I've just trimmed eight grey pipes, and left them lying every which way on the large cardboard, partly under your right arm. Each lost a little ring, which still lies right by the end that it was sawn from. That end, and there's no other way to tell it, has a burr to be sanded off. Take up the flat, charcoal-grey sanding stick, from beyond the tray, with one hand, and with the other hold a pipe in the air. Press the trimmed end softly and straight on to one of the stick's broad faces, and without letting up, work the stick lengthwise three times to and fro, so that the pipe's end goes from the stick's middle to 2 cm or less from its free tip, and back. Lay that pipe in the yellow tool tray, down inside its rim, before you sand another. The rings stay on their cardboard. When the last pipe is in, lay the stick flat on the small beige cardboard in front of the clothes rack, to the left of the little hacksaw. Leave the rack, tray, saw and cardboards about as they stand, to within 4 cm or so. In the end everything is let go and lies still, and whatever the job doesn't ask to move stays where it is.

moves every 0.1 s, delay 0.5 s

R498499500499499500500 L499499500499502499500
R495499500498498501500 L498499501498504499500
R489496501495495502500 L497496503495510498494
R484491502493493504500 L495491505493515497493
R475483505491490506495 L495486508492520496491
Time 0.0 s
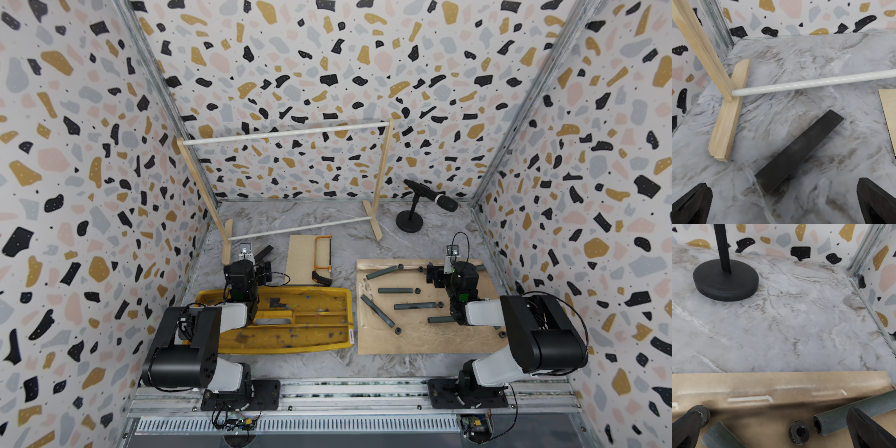C550 R599705376515547587597476496094 L433703373477545586597507522094

R468482504488487509495 L498487508490524495494
R463487501483486511494 L502494505487527494491
R461493496479485513500 L504500502485529493494
R460496493477485515495 L506505501484530492491
R460495491477486516500 L506509498483530492494
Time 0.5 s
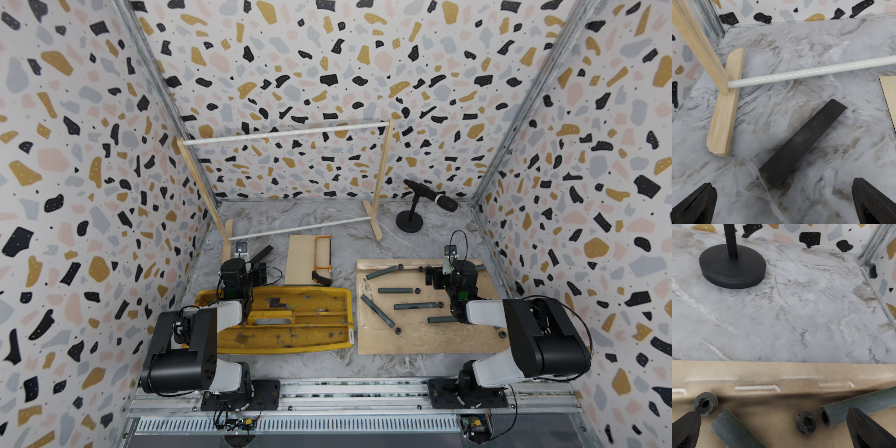C550 R597705375511553584597478501093 L430704373484551584599505516087

R459495490476487517494 L507510496483530491491
R458497490476487518500 L506508495483529491494
R458499489475488519495 L505507494483528491491
R459498488476489520500 L505507493482527490494
R459495488477490521495 L505506490482526490492
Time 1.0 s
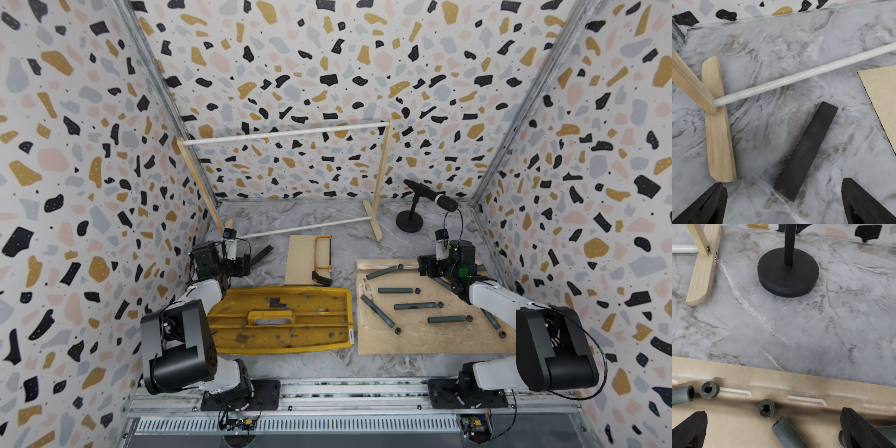C550 R584698379490567574597492521084 L424699376509563577599499490073

R460492489478491522500 L506506488483524490495
R470493490483493517500 L509504485487518492500
R472493490485494516500 L511503483490513492500
R474493491487495515500 L511500485493509493500
R474492494488496514500 L507499491495507494500
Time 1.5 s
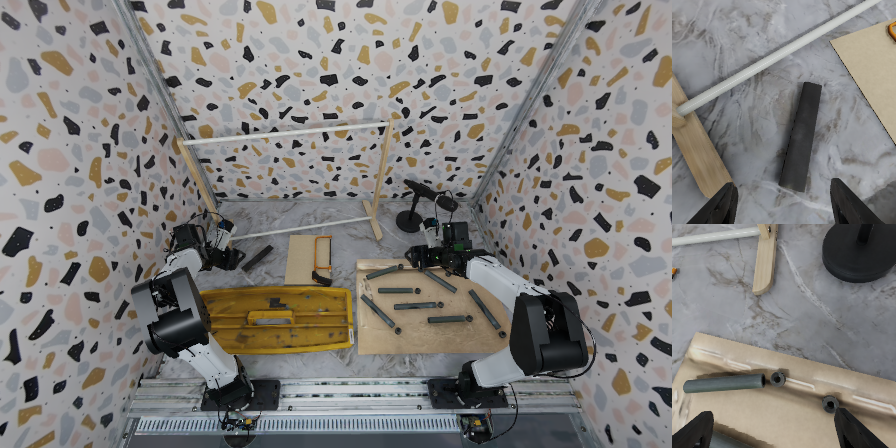C550 R571695379465578553592519533077 L420701380534575557592487463060

R479491496491497512500 L504498494496505495500
R482492496492497511495 L504498495497503495500
R484492496493498510495 L504498496498502495500
R484492498493498509500 L503498497499501495500
R484492498493498509500 L503497498499501496500
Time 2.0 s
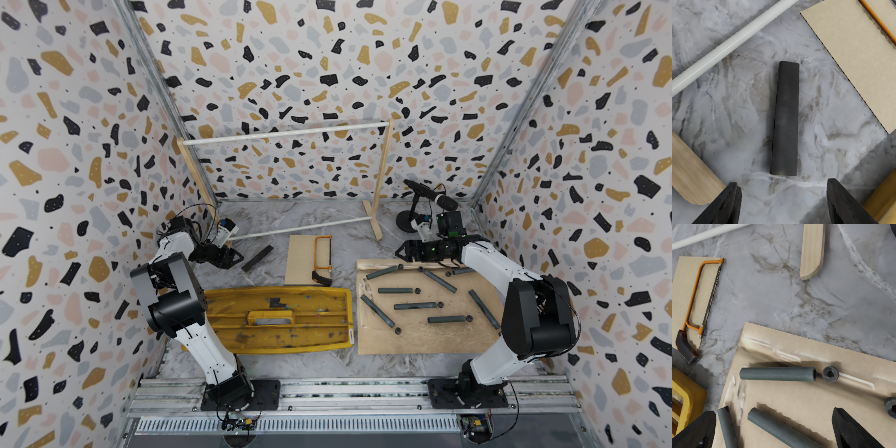C550 R561693378447577536584542534074 L420702377546579540583477450056

R486492498495498507500 L502498498500501496500
R488493498495498507500 L502498499
R488494498495498507500 L502499499
R490494499496498506500
R492495499497498504500
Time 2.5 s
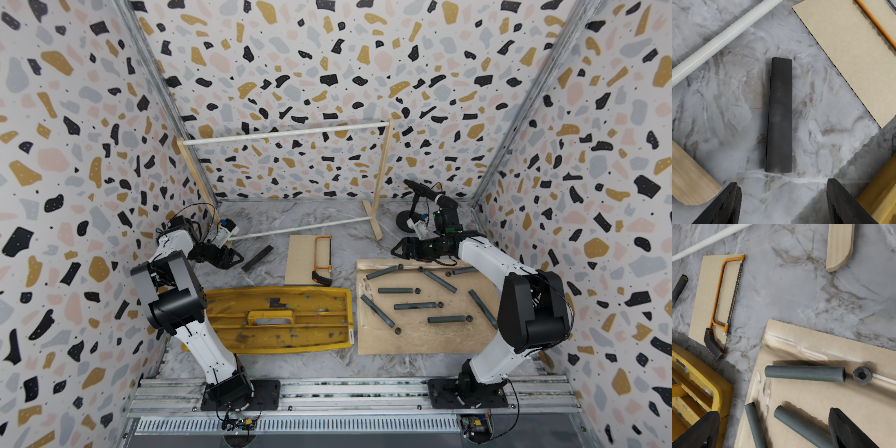C550 R557692377440574529579552532070 L420702377548580537582475448056

R493495499498498503500
R494495499498498503500
R494496499499498502500
R494496499
R495497499
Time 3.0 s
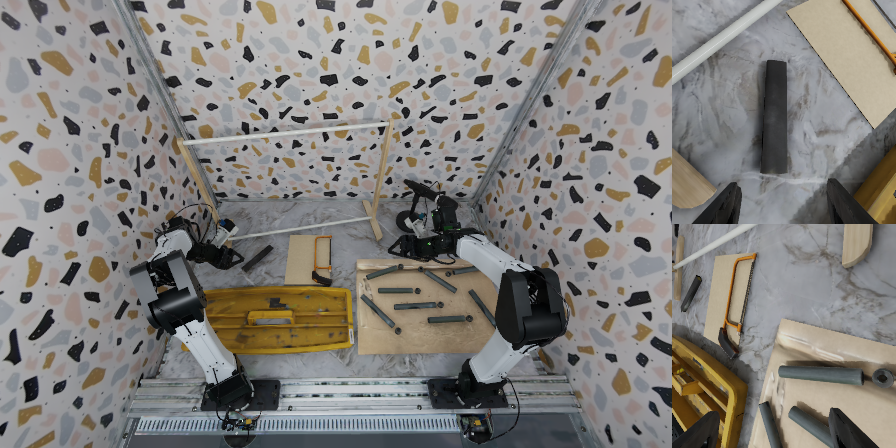C550 R554691377435571525575559530070 L420702376551578537580472447056

R497498500
hold
hold
hold
hold
